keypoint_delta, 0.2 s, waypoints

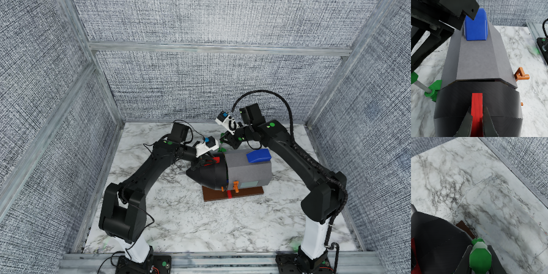R 94 657 527, -59 71 39, 55 0 83, 18. L 50 684 435, 87 49 8, 9 0 -100, 11. Camera 900, 2 78 63, 100 -3 0

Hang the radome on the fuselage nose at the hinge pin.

R499515502509503510494503487 L500499500499501511501500489
